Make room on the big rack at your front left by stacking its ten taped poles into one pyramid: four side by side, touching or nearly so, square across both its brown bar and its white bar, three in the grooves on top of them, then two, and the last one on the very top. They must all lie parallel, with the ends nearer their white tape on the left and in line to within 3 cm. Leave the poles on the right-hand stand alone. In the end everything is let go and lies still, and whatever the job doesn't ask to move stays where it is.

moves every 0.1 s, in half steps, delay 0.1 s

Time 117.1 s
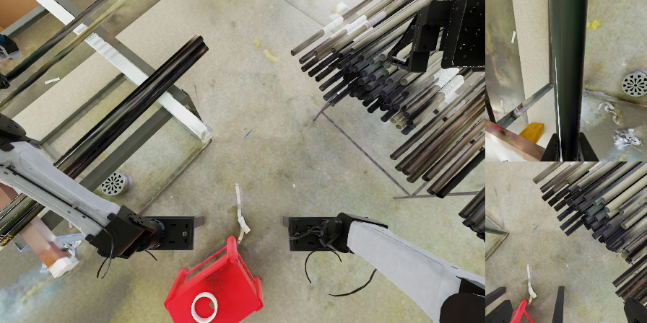C577 R567562300500588547600501498095 L332619334469592526571540442017

L584486424479502476490
L578462430486502483490
L568440440494502492490
L564436445498502497490
L564446445498504497490
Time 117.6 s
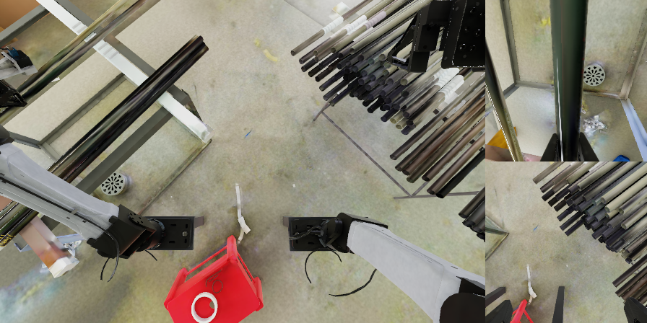C577 R567562300500588547600501498095 L347621320485598510576518438017

L564458445498504494490
L562466446498504494490
L564470445498504494490
L566470443498504494490
L564472445499504496490
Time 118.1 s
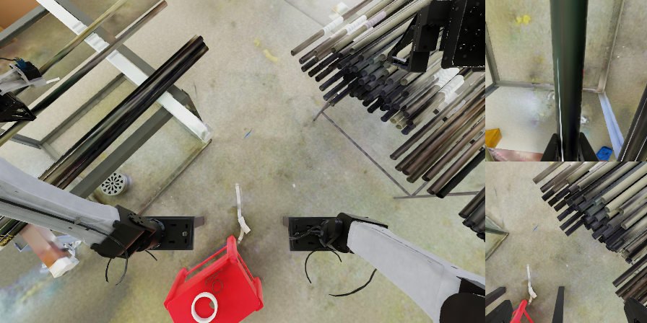C577 R567562300500588547600501498095 L360619307492600504577508436017

L562476446499504496490
L566482443499504496490
L561484447498504494490
L555490453501504494490
L545492462502504496490
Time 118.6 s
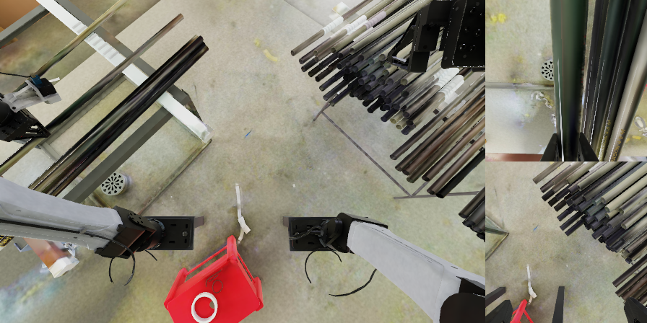C577 R567562300500588547600501498095 L373619295498600498577501436017

L541494467502502496490
L531492474
L522490483504502499490
L518494488
L513496491
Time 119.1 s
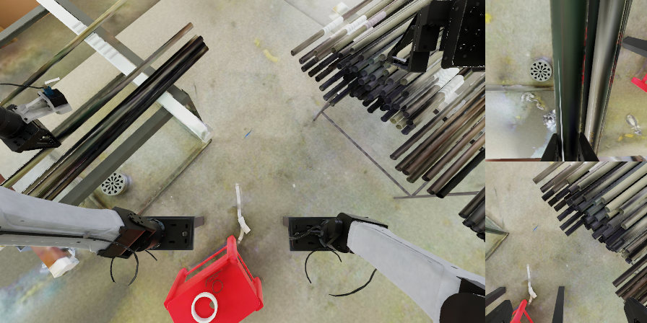C577 R567562300500588547600501498095 L379621290501600496576497435017

L513500491
L512500492
L510500493506502501490
L511498495
L508492497
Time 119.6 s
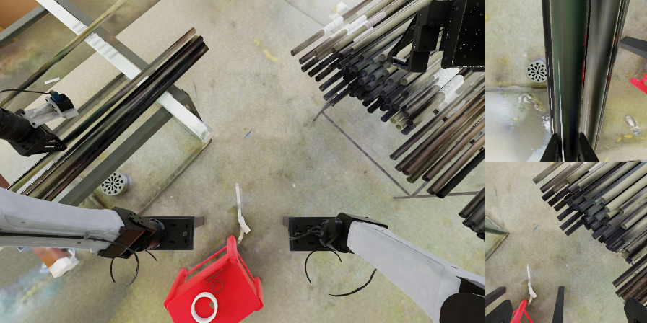C577 R567562300500588547600501498095 L380624288501600496576496435017

L508488497
L506484498
L508484497
L508484497
L508484497
L509484496
L508484497
L509484496
L508484497
L508484497
L509484496
L509484496
L508484497
L509484496
L508484497
L509484496
L509484496
L509484496
L509484496
L509484496
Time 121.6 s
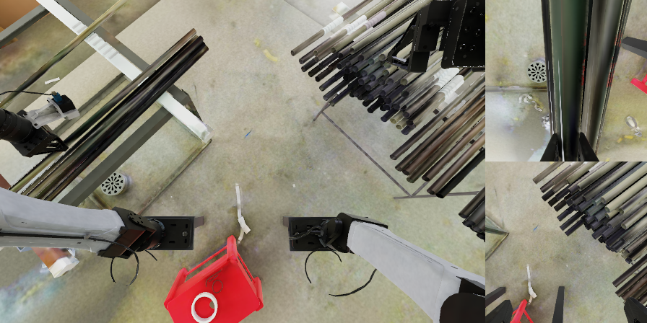C577 R567562300500588547600501498095 L380624288501600496576497435017

L506486498
L503494498
L503500498
L504502495
L504502495
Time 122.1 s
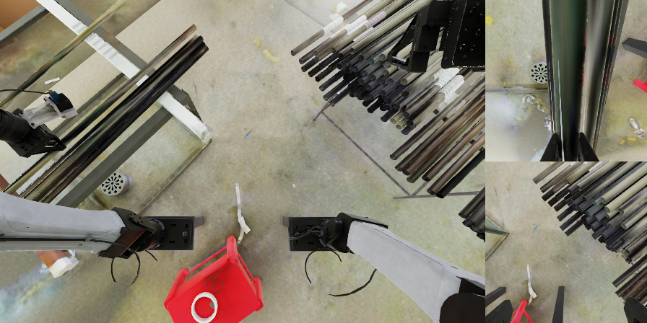C577 R567562300500588547600501498095 L381622288500600499576499435017

L504502495
L502502496
L503502498
L503508498
L503514498
L503518498499502498490
L500516500
L497516502
L497516502
L497514502
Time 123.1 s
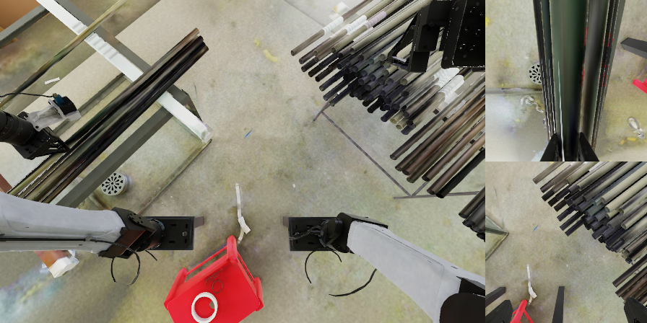C577 R567562300500588547600501498095 L382624288500600498575498434017

L498514501
L498512501
L500512500
L500512500
L500512500
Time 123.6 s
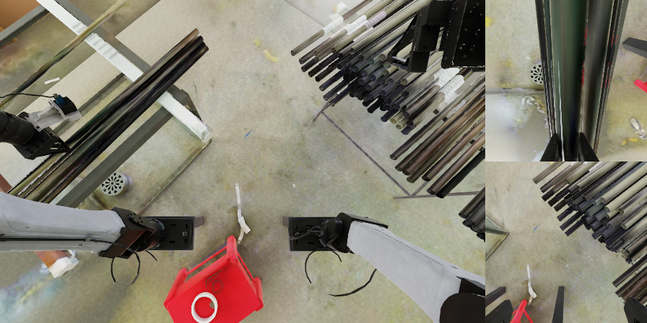C577 R567562300500588547600501498095 L381625288500600499575499434017

L500510500
L500510500
L500510500
L500510500
L500510500
L500510500
L500510500
L500508500
L500504500
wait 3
L500500500500500500514
L500500500500500500508
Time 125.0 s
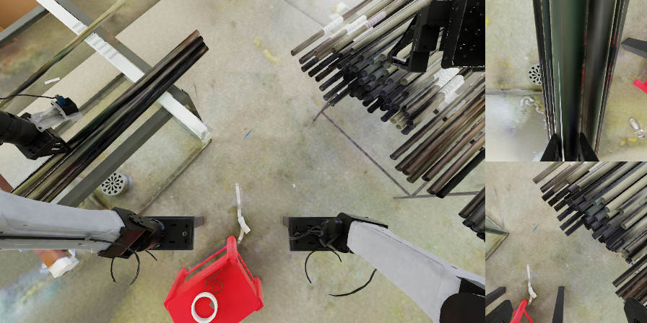C577 R567562300500588547600501498095 L381626288501600498575498434018

L500500500500500500506
hold
hold
hold
hold
L500478500500500500511
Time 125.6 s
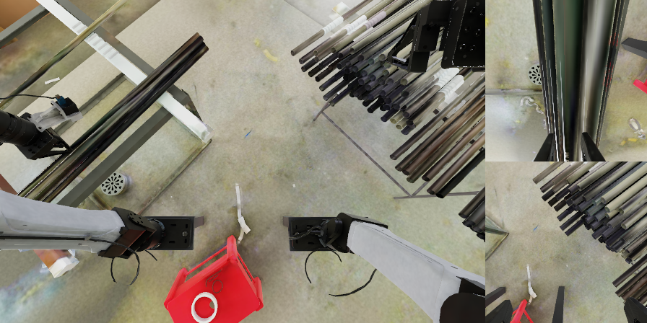C577 R567562300500588547600501498095 L381626288501600498575498434025

L500456500500500500511
L500430500500500500506
L498412501
L498428501512500514500
L500450500521498524500
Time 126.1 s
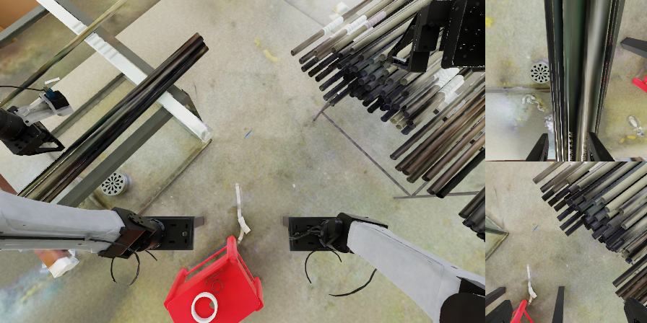C577 R567562300500588547600501498095 L380618289500600499575500434035

L483468514530496533500
L454478539534496540500
L425482563534494540500
L412484574530494537500
L409482576527494533500
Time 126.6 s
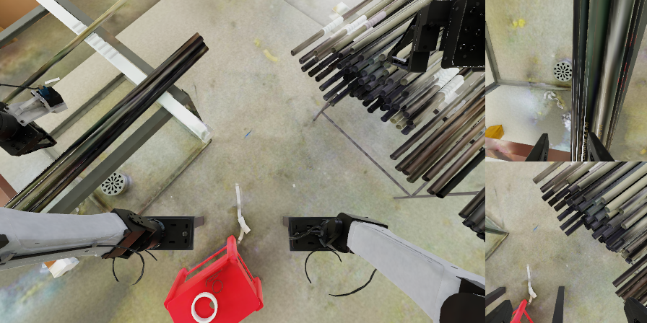C577 R567562300500588547600501498095 L377615292484598513574521435035

L427486559518494524500
L423482562517494522500
L417476563517492522500
L408476572518492524500
L426480555515492519500
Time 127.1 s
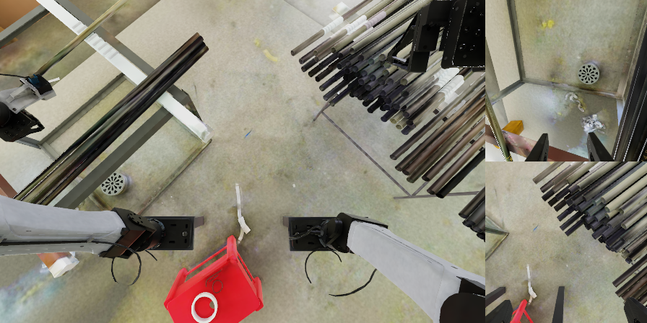C577 R567562300500588547600501498095 L365616303475594522571534438035

L428482554512492518500
L424480556512492518500
L412482567513492520500
L428482551511492517500
L428486551510492515500
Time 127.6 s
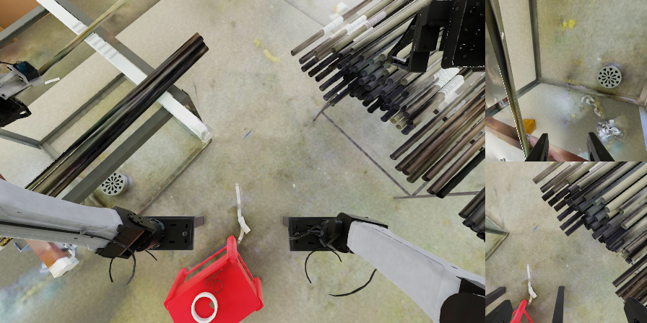C577 R567562300500588547600501498095 L353617314469591527569541441035

L425486553510492515500
L413488564511492517500
L433490548509492513500
L434496545509492513500
L430498547508494512500
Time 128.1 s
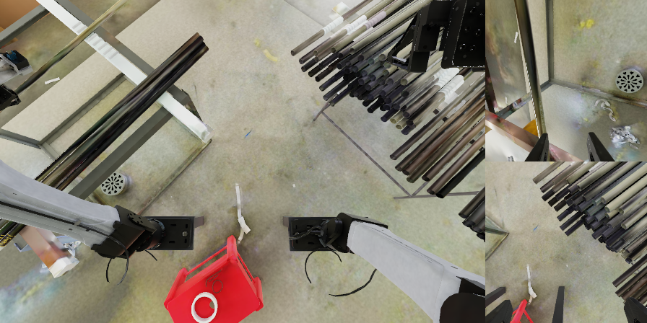C577 R567562300500588547600501498095 L342618323465588531568547443035

L417502559509492513500
L435502544507494510500
L452514533506494508500
L462518523504494507500
L459518528504494507500
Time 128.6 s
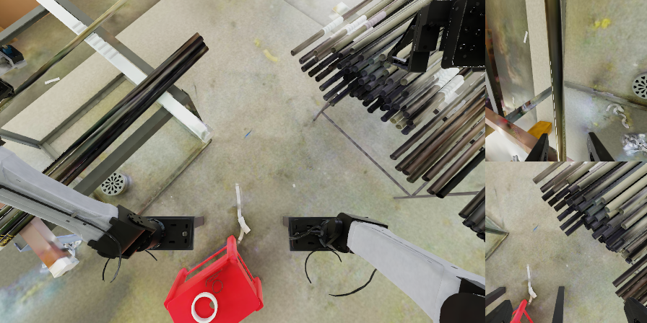C577 R567562300500588547600501498095 L332622331462586533566551445035

L459514528506494508500
L464504522506494508500
L476502514506494508500
L477498513506494508500
L478502510506494508500
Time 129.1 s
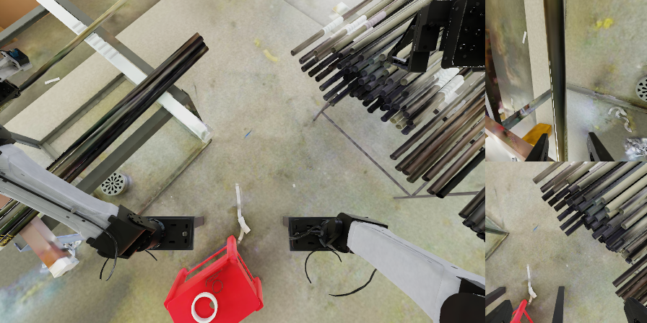C577 R567562300500588547600501498095 L328627334462586533566551445035

L480508509506494508500
L480512509504494507500
L481514508504494507500
L485516506503494505500
L485510506503494505500
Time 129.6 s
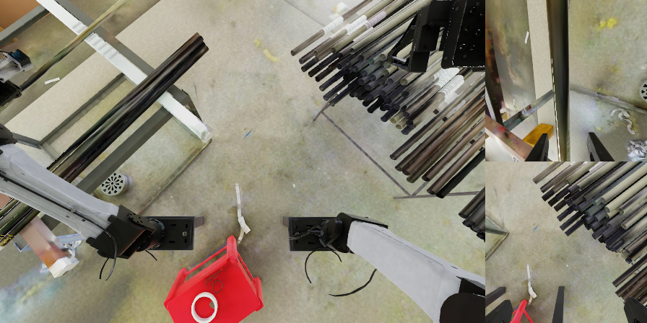C577 R567562300500588547600501498095 L327629335461585534566552445035

L486506505503494505500
L488504503503494505500
L488504503503494505500
L488504503502494506500
L488502503502494506500
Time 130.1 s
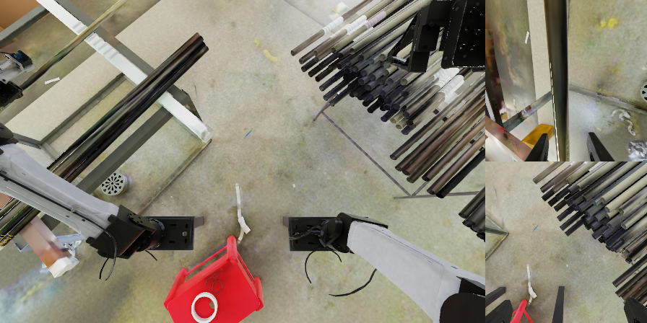C577 R567562300500588547600501498095 L327630335460585534566552446035

L488500503503494505500
L488502503502494503500
L489502502502494503500
L489502502502494503500
L489500502502494503500
L488500503502494503500
L489500502502494503500
L489500502502494503500
L488500503503494505500
L488500503502494503500
L488500503503494505500
L489500502503494505500
L489500502502494503500
L488498503502494503500
L488496503503494505500
L488496503503494505500
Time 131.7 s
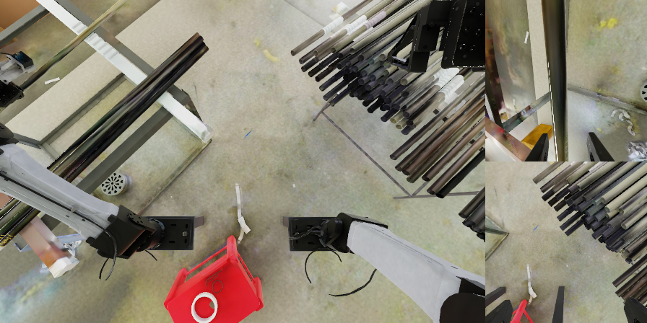C577 R567562300500588547600501498095 L327631335460585534566552445035

L488496503503494505500
L488496503503494505500
L488496503503494505500
L489496502501494504500
L491498501
L496500501
L497500502
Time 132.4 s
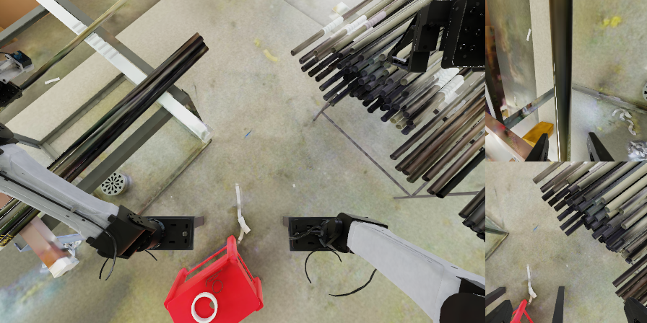C577 R567562300500588547600501498095 L326630335459584534566554447035

L497498502
L498498504
L490514510
L481530515
L477536520
L477530520
